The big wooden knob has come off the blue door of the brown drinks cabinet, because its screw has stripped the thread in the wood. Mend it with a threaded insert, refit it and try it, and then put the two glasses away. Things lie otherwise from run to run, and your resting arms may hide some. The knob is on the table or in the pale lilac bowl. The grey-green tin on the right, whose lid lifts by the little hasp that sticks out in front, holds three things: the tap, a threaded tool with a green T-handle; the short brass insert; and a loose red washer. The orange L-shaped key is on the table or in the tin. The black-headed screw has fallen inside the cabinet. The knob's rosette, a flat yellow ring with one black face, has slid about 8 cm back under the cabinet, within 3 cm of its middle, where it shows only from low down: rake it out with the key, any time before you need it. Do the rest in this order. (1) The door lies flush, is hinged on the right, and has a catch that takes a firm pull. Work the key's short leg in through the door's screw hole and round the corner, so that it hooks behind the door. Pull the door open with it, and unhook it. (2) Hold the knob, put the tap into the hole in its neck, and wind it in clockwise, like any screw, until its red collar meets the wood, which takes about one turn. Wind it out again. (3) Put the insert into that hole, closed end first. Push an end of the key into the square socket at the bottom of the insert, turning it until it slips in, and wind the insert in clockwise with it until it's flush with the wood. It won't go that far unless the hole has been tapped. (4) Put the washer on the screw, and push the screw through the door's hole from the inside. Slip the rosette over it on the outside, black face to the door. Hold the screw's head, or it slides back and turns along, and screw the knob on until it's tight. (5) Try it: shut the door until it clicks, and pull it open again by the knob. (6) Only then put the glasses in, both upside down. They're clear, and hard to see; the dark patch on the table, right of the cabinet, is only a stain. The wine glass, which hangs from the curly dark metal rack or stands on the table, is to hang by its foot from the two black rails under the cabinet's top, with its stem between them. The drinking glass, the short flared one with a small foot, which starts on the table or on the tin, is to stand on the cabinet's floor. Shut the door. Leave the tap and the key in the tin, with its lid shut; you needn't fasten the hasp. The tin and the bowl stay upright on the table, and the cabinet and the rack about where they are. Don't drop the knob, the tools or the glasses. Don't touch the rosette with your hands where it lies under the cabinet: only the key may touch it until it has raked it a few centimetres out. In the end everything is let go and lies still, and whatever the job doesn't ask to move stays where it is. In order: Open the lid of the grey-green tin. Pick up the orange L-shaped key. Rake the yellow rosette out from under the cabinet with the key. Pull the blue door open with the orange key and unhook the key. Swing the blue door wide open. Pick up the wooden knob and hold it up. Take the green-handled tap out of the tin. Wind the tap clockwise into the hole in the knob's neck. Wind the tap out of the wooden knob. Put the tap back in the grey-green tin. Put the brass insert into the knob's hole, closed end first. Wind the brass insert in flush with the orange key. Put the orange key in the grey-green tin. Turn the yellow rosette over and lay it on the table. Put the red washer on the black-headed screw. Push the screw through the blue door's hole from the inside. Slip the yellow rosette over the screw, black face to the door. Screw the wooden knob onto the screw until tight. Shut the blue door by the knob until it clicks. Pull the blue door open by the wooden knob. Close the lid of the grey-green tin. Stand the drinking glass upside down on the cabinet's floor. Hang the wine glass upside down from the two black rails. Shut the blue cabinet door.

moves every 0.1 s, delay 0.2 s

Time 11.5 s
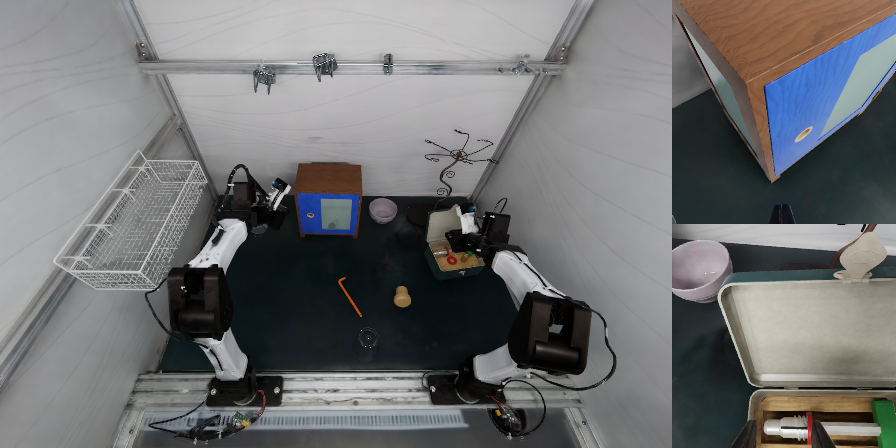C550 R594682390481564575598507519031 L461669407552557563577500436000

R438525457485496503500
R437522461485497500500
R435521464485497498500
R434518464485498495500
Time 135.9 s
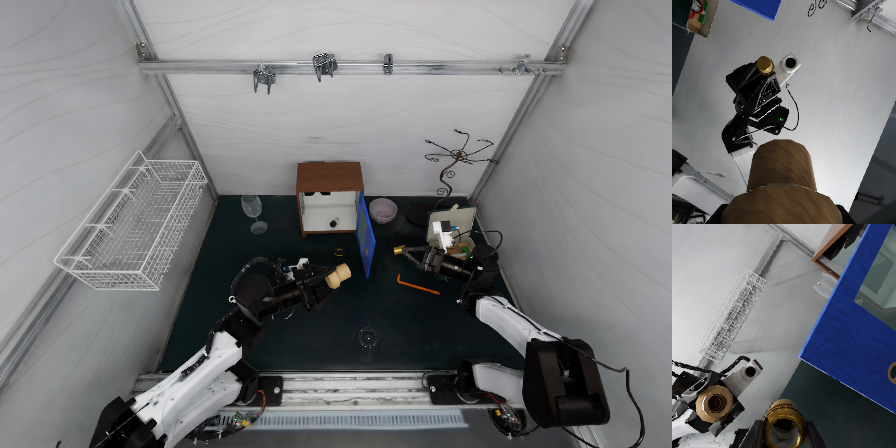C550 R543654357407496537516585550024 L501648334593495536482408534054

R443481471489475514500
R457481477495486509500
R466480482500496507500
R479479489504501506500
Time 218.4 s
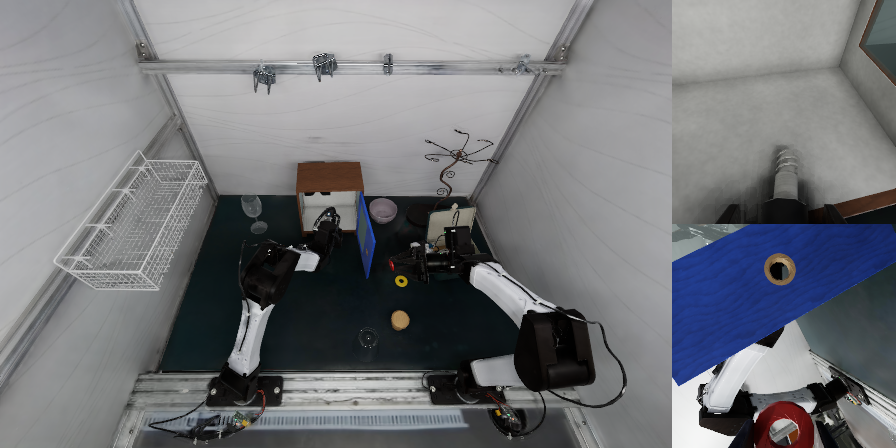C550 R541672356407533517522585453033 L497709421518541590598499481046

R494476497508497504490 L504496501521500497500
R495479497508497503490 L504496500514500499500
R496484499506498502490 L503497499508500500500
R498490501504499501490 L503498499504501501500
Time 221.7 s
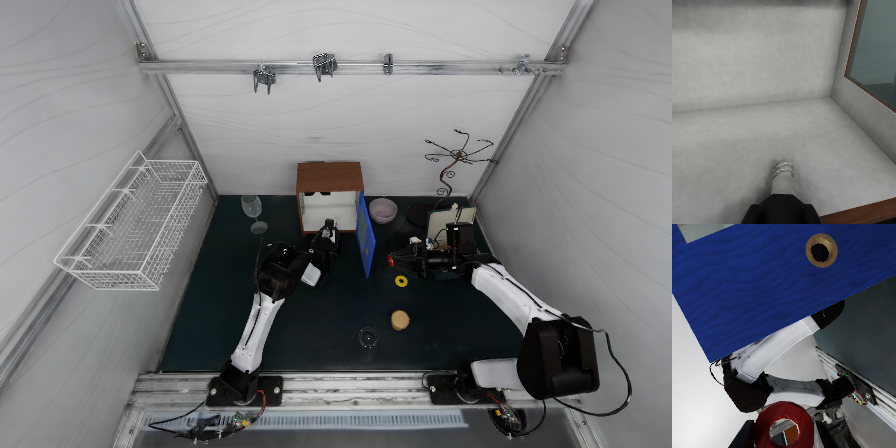C550 R539666356406528517519589459033 L498710421520515597598501480024

L498448447503509478490
L500443442502515464490
L503441440497521451490
L507440438493525444490
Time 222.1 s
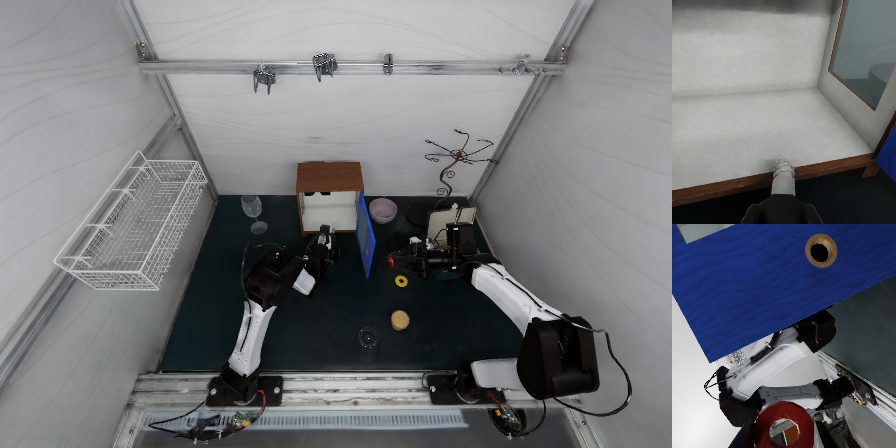C550 R539666356406528517519589459033 L496705407525518595597492476024

L512441439488528442490
L512443440483529443490
L513447442478530446490
L514450442475532449490
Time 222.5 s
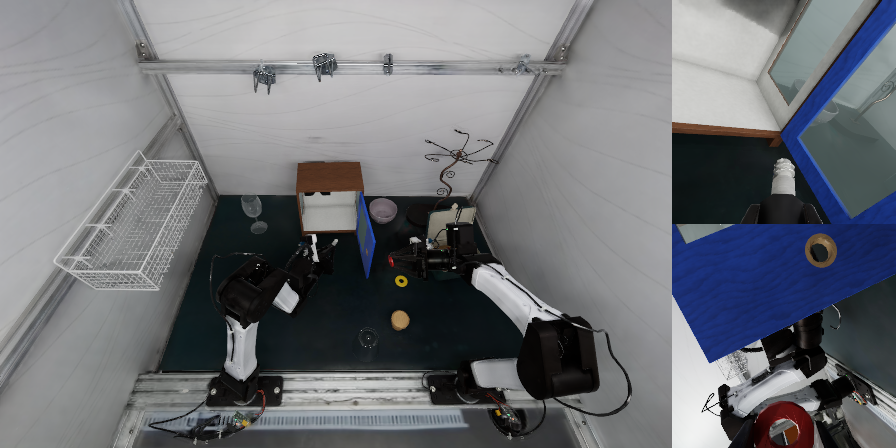C550 R539666356406528517520589459033 L497694387551511585574445462024

L517453441470533453490
L519457440466535457490
L522455445463536461490
L523455451461537465490
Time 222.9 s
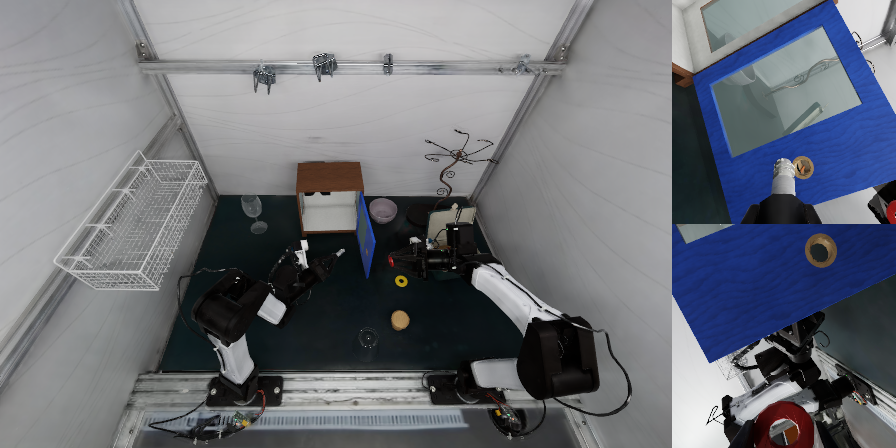C550 R539666356406528517520589459033 L501683370576502565528409470024

R495500503501502500490 L527464463459533471490
R489501505502504499490 L531471473457530476490
R486502501501503500490 L536474487470522484490
R487504497499501501490 L539479494481516490490
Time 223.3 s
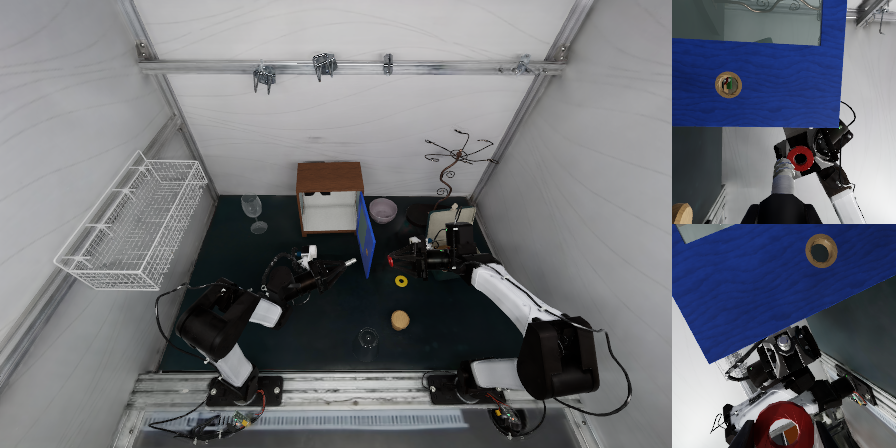C550 R538666356406529517520589460033 L508673357592493539490401505024

R493503498 L530490496490510496490
R497502501 L519498495494506499490
R500502502 L507500497497503500490
R500502501 L503498499
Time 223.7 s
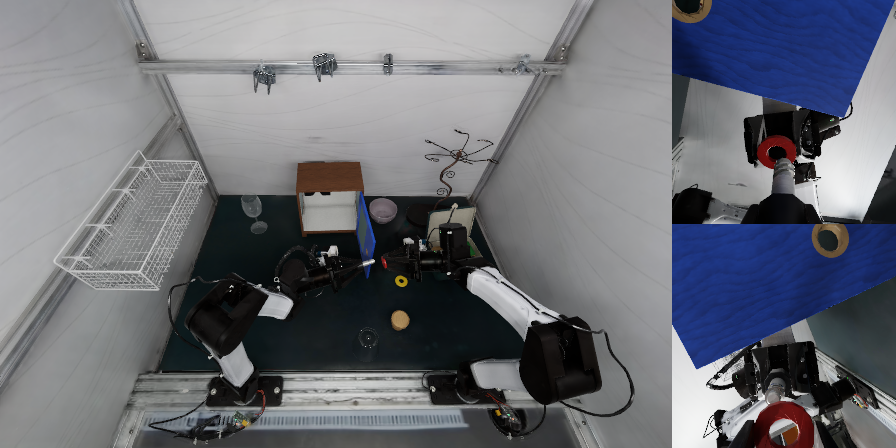C550 R534666355406529517520590460033 L520668353596489524483405527024

R500503500 L501496501
R500503500 L501495501
R500503500 L501495501
L501494501
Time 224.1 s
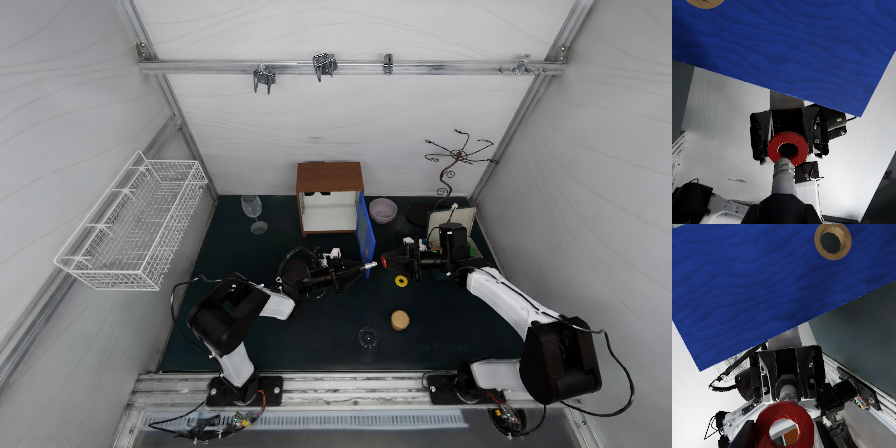C550 R534667355406528518519590460033 L521669352597490523484406529024

L501494501
L500495501
L500496500
L499496500
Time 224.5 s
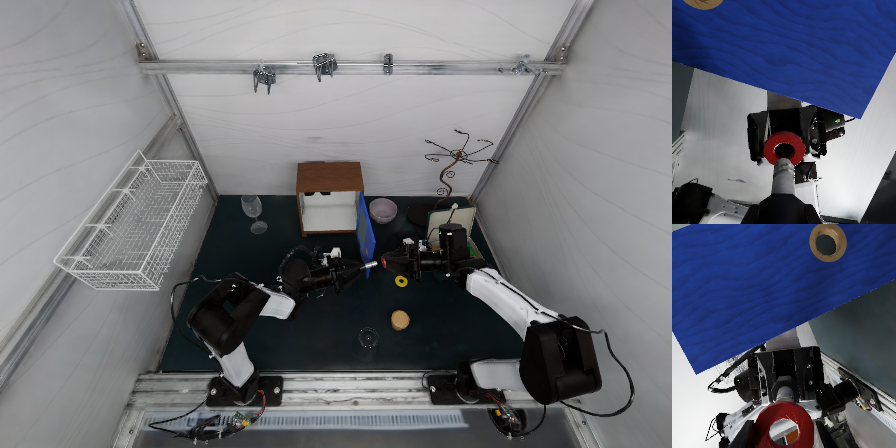C550 R534667356406528518519589459033 L521669353597490523484406530024

L499497500
L499497500
L499496500
L499496500
L499497500
L499497500
L500498500
hold
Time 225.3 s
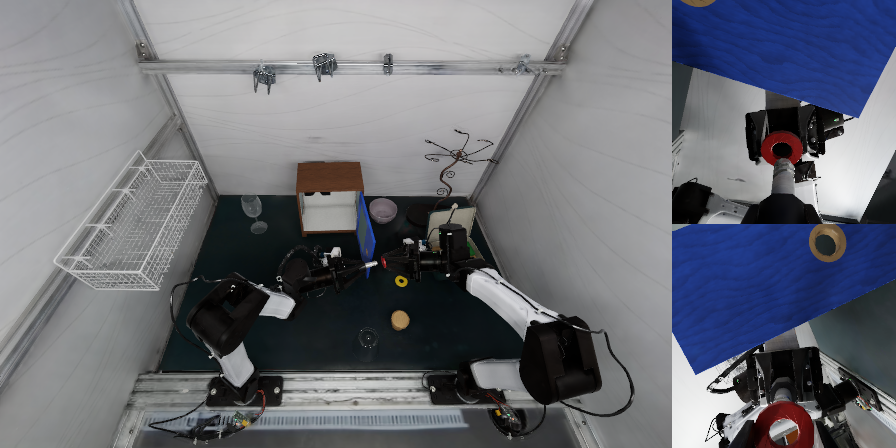C550 R534667356406528518519589459033 L521668352597490522484406529024

hold
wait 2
R497499500500501500490
R494499501
R492499500
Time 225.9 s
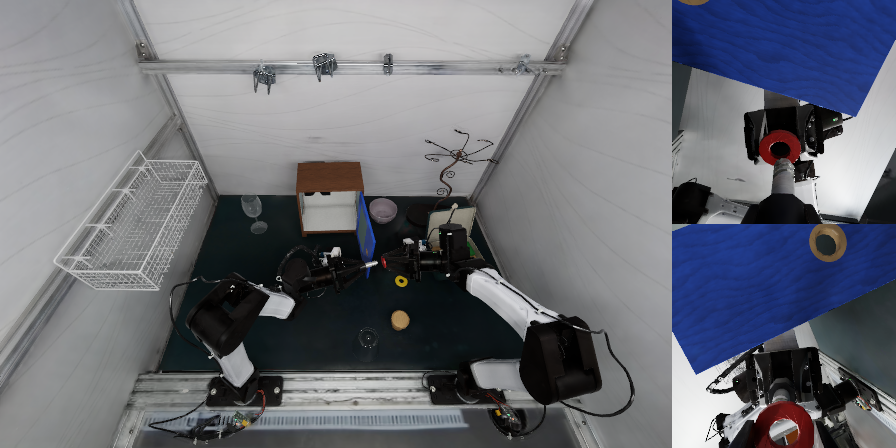C550 R534667356406528518519589459033 L521668352597490522483406529024

R491498500
R495498501
R497498502
R500497503
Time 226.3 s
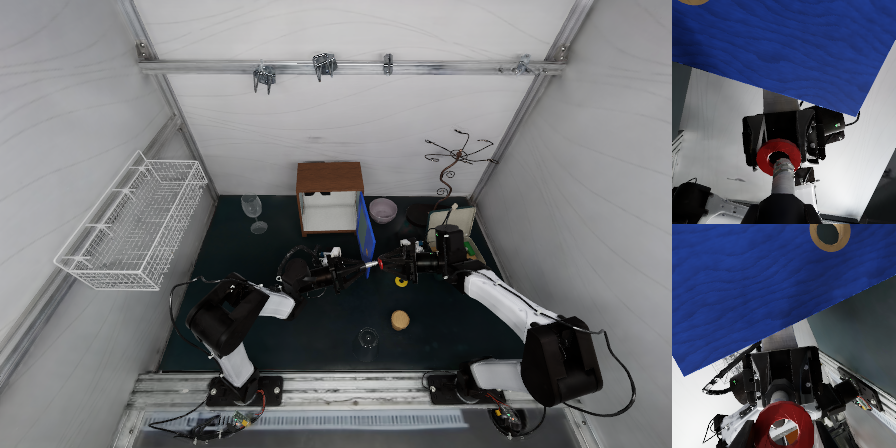C550 R531667354406529518520589459033 L521668352597490522483406529024

R500498503
R500498502
R500499502
hold
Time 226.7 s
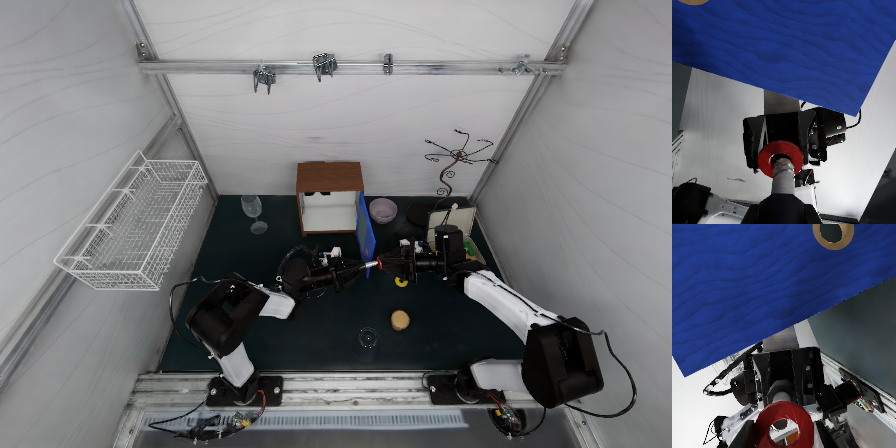C550 R531667355406529518519589459033 L521668352597490522483406529024

hold
hold
hold
hold
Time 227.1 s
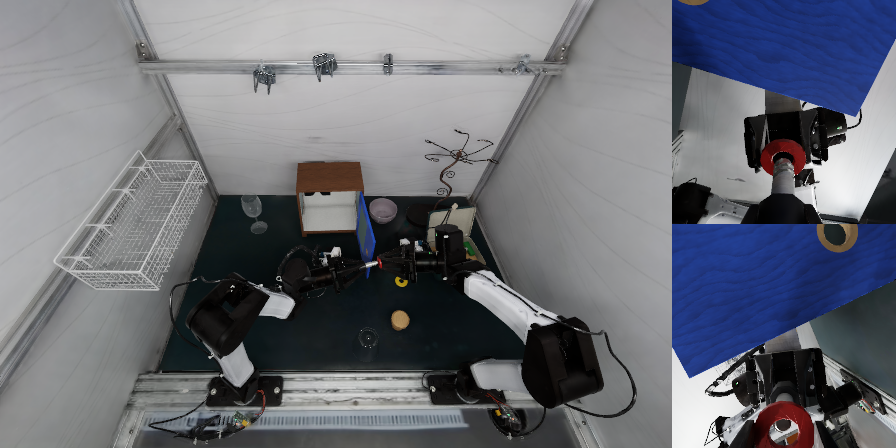C550 R531667355406528519519589459033 L521668352597490522483406529024

R499500500
R498500500
R498500500
hold
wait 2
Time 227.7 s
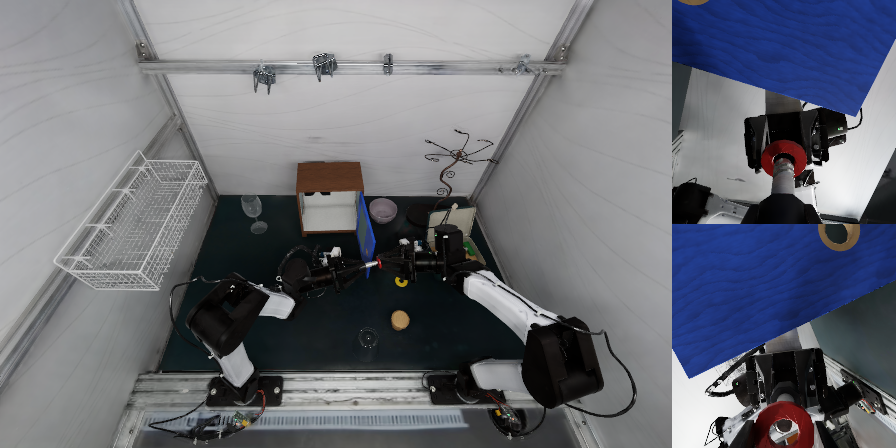C550 R531667355406528519519589459033 L521668352597490522483406529024

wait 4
R499500501
R498500501501500499490
R497501501
R496501500
R496501500 L500501501513498503490
R496502500501500499490 L500501501527496506490
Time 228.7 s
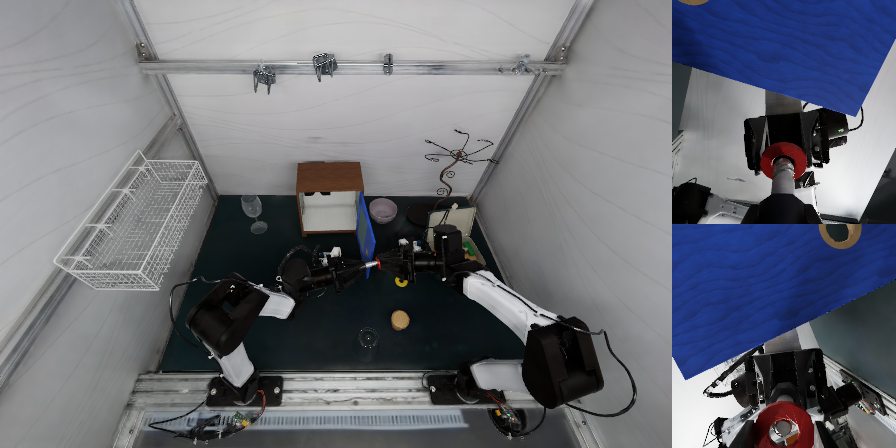C550 R530667355406529519519589460033 L521668352597490522483406529024

R497503500 L500501501545494511490
R496504499 L500501501558493514490
R497504499 L500501501568492516490
R497504499 L499500502574491518490
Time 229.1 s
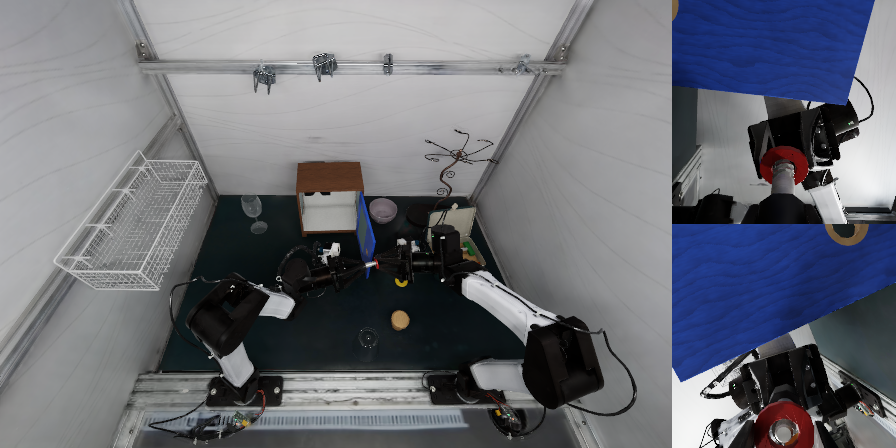C550 R529667355406529519520590461033 L521668352597490523489401504024

R498504499 L499500502577490518490
R498504499498500499490 L499501503578489518490
R498504500 L499501503578489518490
R498505500 L499501503578489519490
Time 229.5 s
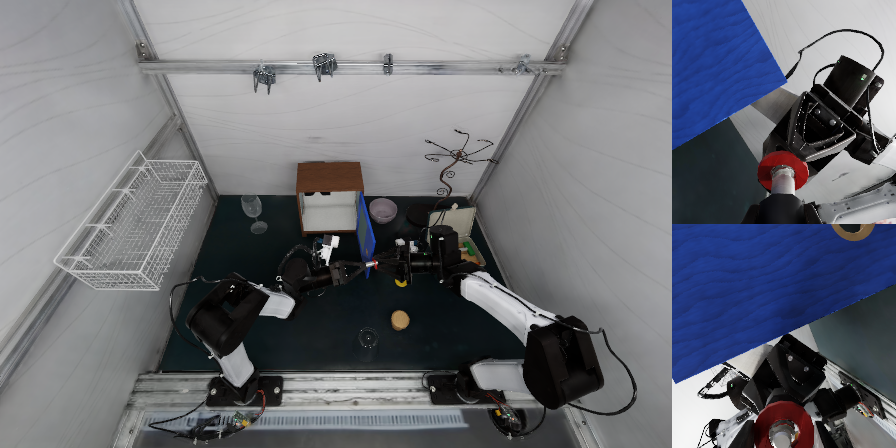C550 R528667354406529519520590462033 L521667352597490523505420441024

R498505500 L499502502579489519490
R498505500 L499502502578489519490
R497505500 L499501502578490519490
R497505501497500500490 L499501502578490519490
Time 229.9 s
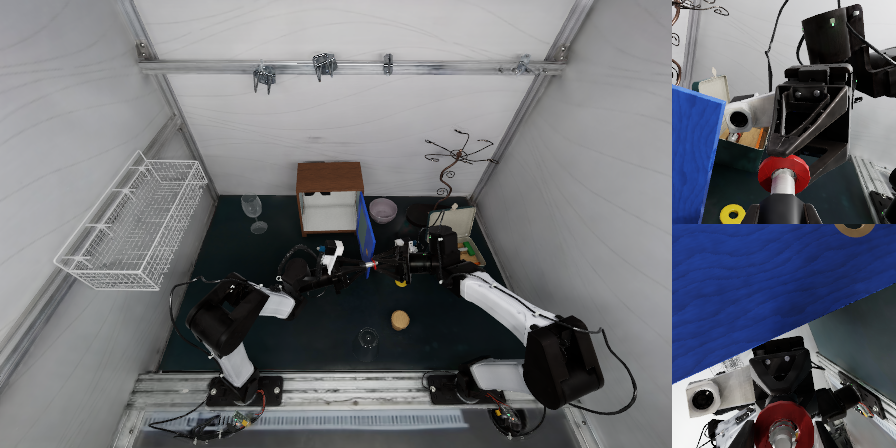C550 R527667354406529519520590462033 L521667352597489523521482404024

R497505501 L499501502578490519490
R497505501 L498501502578489519490
R497505500 L498501502577489519490
R496505500 L498501502577489519490
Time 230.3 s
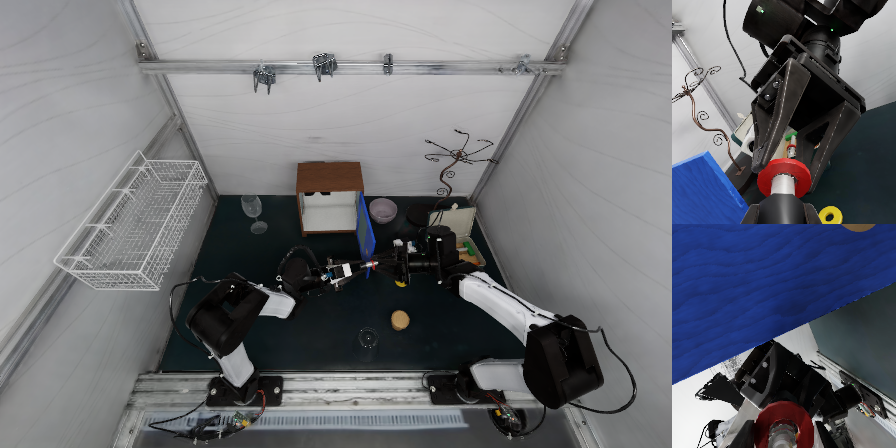C550 R526667354406529519520590461033 L521667352597489523525555421024

R496504501 L498501502576490519490
R496504501498501500490 L498502502575490519490
R497504501 L498503501569490517490
R497504501 L499503501564491516490
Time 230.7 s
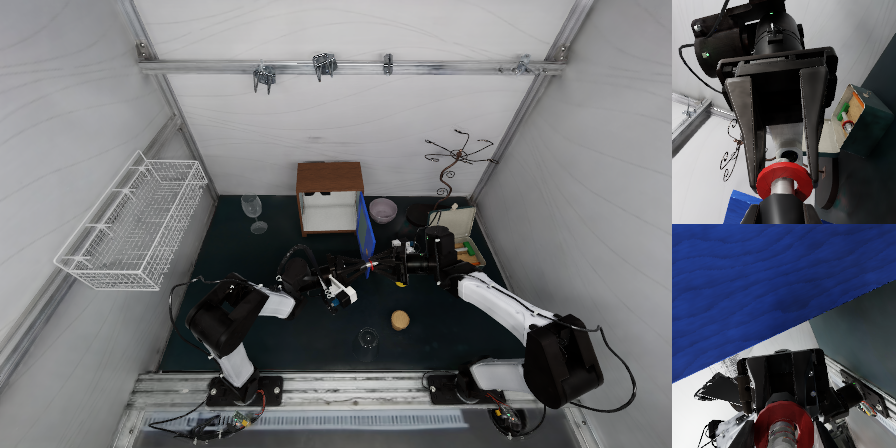C550 R525667353406529518520590461033 L521666352597488522516597483024

R497504501 L499504501548493513490
R496503500 L498504502534495510490
R497503501 L498504502520497506490
R499504501 L499504502510498504490
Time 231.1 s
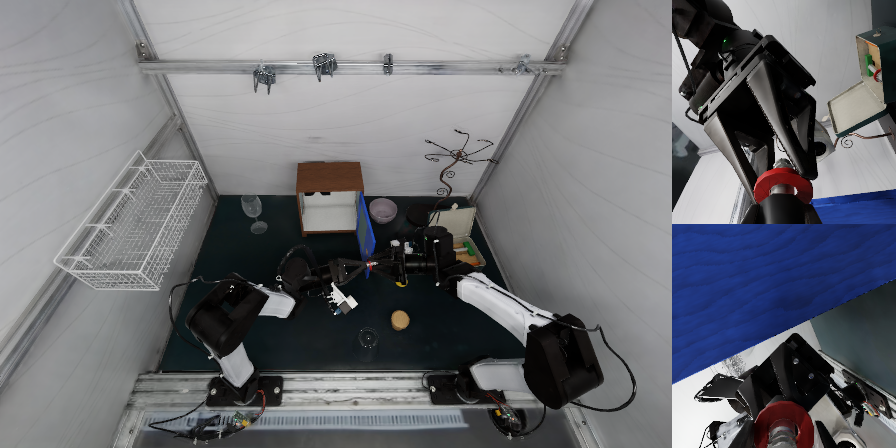C550 R524666353406529518520590460033 L521666352597488522503591541024

R500504502 L499505502504498502490
R500504502 L499505502
R500504502 L498505502
R500504501 L498505502
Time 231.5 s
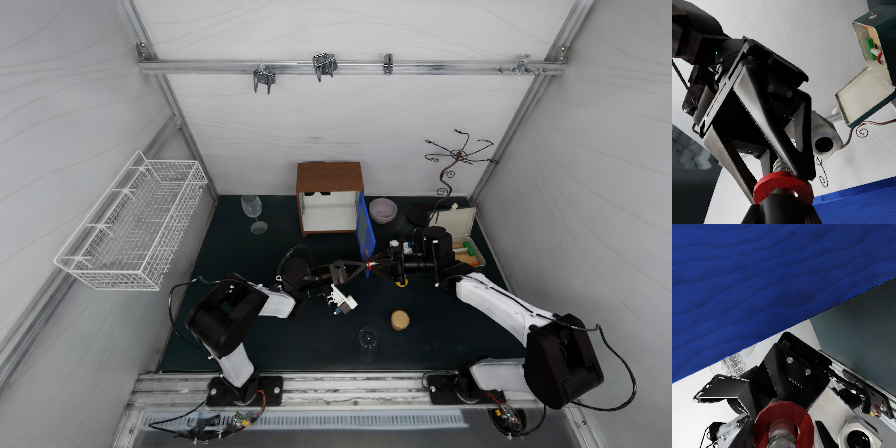C550 R523666353406529518520589460033 L521666352597487522499585553024

R500504501 L498505502
R501504501 L499505502
R501504500 L499505501
R501504500 L499505500
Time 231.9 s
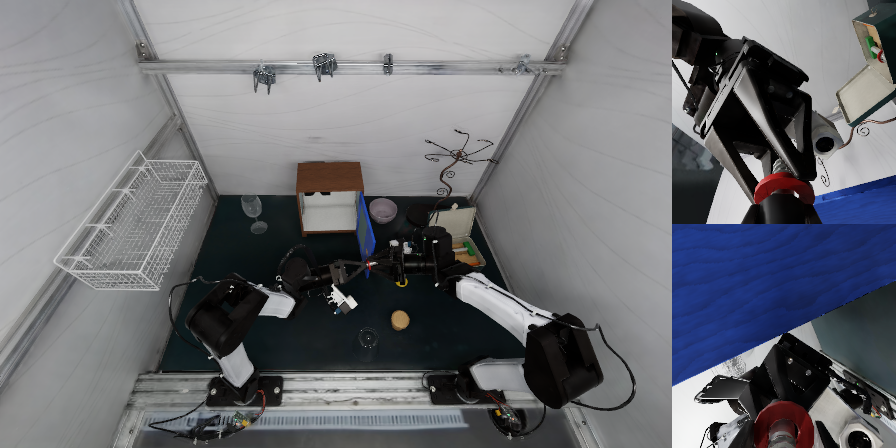C550 R523666353406529519519590460033 L521666352597487522499585553024

R501503500 L499504500
R501503500 L499504500
R501502500 L500503500
L500502500
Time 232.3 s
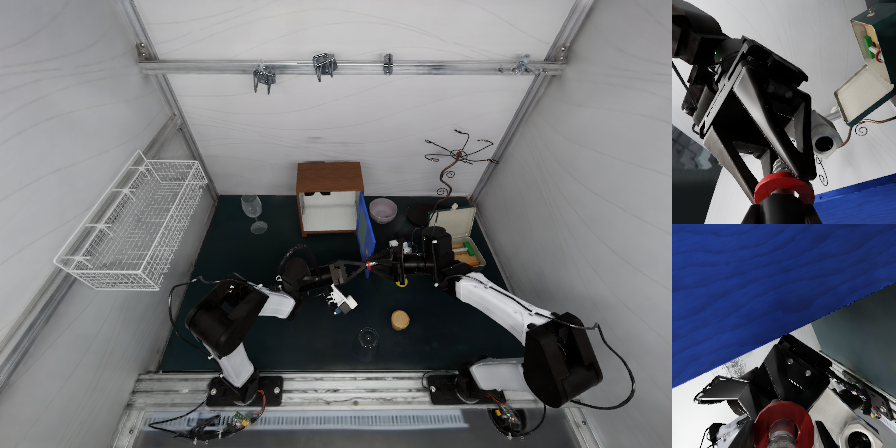C550 R523667353406529518519589460033 L521666352597488523498585553024

L500502500
hold
hold
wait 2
R500500499500500501520
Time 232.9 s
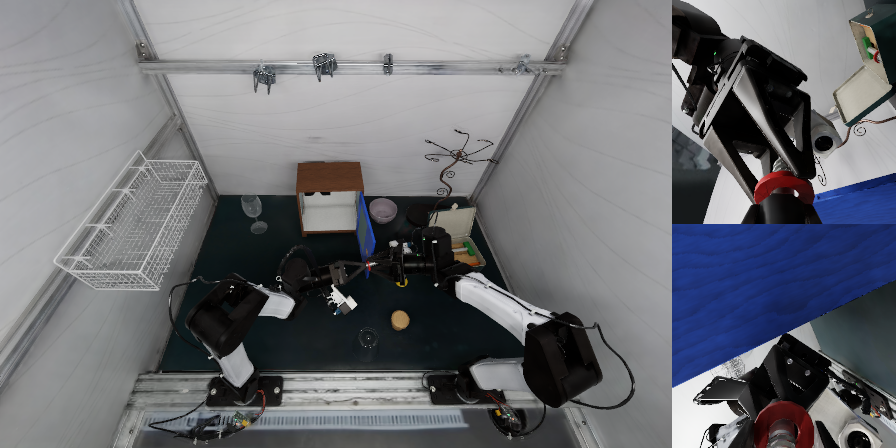C550 R523667353406529518520589459033 L521667352597488523498585552024

R500499500500500501520
R500494497501498501514
R501486495503496502500
R513484495503495502500
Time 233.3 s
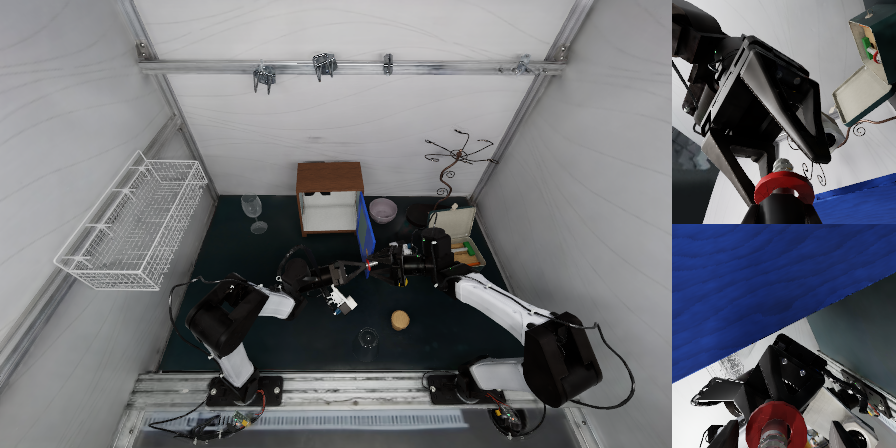C550 R523668353406530518520588458051 L521667352597488523498585552024

R525480497504494503500
R535483506506498501500 L496503496479504497490
R536488510507499499500 L492506491459508494490
R531501509514500492506 L488503485442511491490
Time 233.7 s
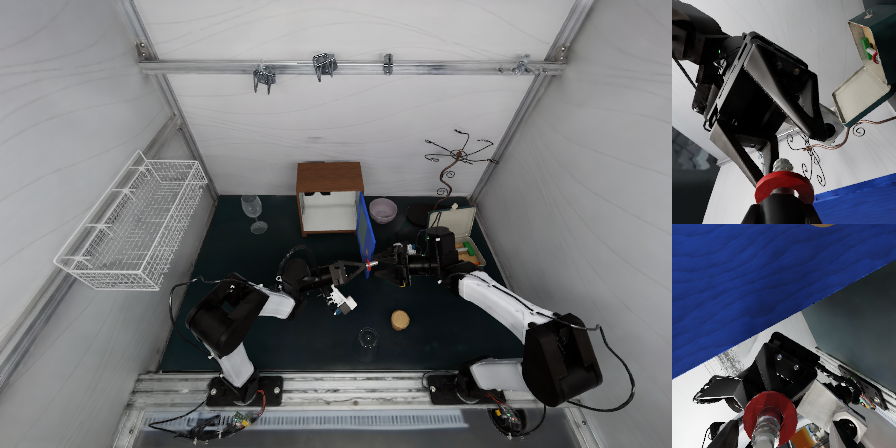C550 R528669354406531517521587455051 L521667352597488523498586551024

R527513509519501486506 L486495482433512488490
R529529509526498472500 L486486481432513486490
R534539512532497461500 L487486482431513486490
R537539515536492453500 L489492488430513487490
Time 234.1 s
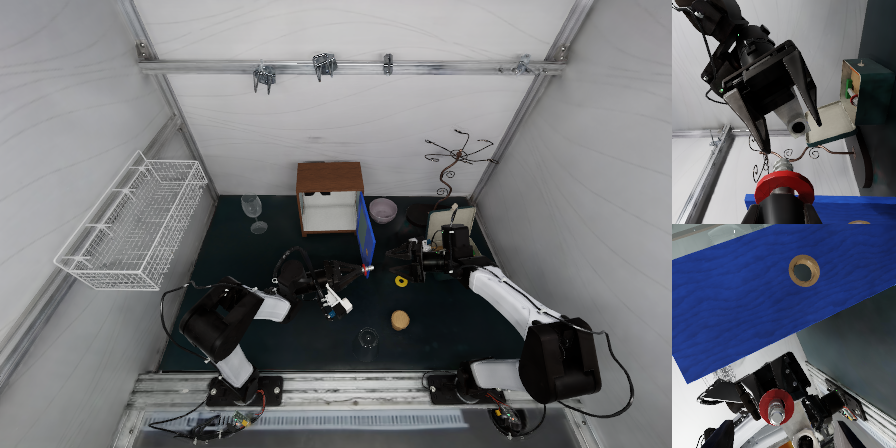C550 R539671357410537523527589463057 L518668349597491521508600503024

R539536518537488449500 L491496492430513488490
R537530521535482447500 L490499497430513489490
R534527521532478446500 L489500498431513490490
R529526520528472447500 L489503503432512490490
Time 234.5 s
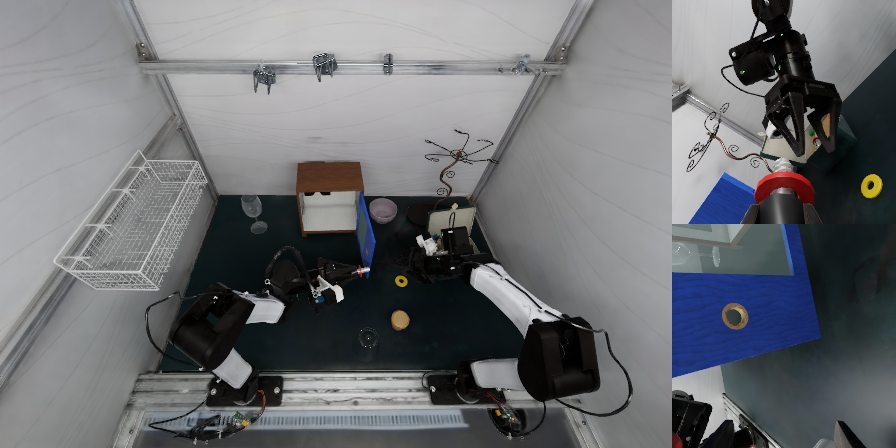C550 R549683361430564533565576490057 L514666347598491516517579441024

R526526519524468448500 L490506506432512491490
R521532518520466452500 L490510511431512491490
R517536516517464455500 L491509514432511491490
R508536512512473469500 L491509519433510492490
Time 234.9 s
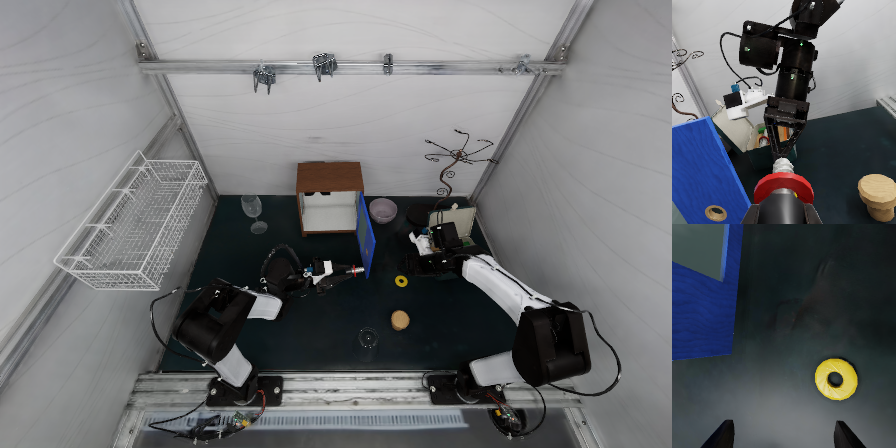C550 R557693366459584536591534525057 L510669349599492514515522404024

R501532510509481481500 L492509520434509492490
R499522507506490491500 L492513524432508493490
R499513505504494496500 L493518525431507494490
R498503506504497498500 L493519527430506494490
